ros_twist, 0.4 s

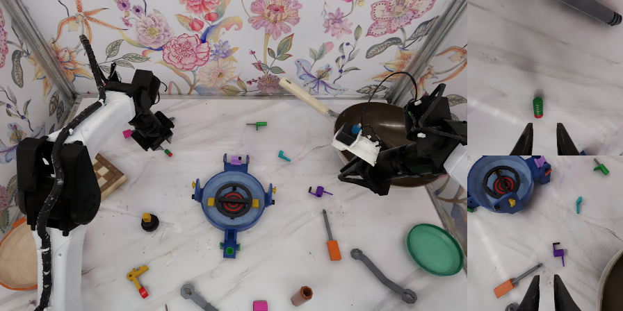R 331 -250 174, 28 50 -82, 87 -50 -1, 16. L 507 202 54, 22 -14 -96, 67 -70 26, 26. Camera 8 8 696, 58 -1 -81, 0 -100 1

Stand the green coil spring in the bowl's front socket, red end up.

right_twist: {linear: {x: 0.000, y: 0.000, z: 0.000}, angular: {x: 0.00, y: 0.00, z: 0.00}}
right_gripper: {position: 0.016}
left_twist: {linear: {x: -0.006, y: -0.006, z: -0.046}, angular: {x: 0.01, y: 0.02, z: -0.01}}
left_gripper: {position: 0.027}
